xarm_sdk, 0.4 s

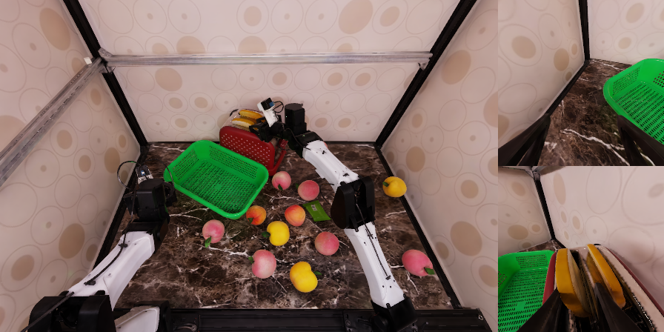R 637 34 220, 60 75 -27, 78 -63 -1, 42. L 360 389 177, 77 48 -42, 47 -87 -13, 91. Camera -54 62 800, 64 0 -77, 0 -100 0
right.set_servo_cartesian([636.8, 33.5, 220.1, -176.9, -74.6, 48.0])
right.set_gripper_position(394)
left.set_servo_cartesian([359.7, 389.2, 177.3, -162.1, -64.0, 12.3])
left.set_gripper_position(850)

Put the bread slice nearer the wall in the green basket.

right.set_servo_cartesian([636.9, 33.5, 220.7, -177.0, -74.6, 48.1])
right.set_gripper_position(238)
left.set_servo_cartesian([359.7, 389.2, 177.4, -162.1, -64.0, 12.3])
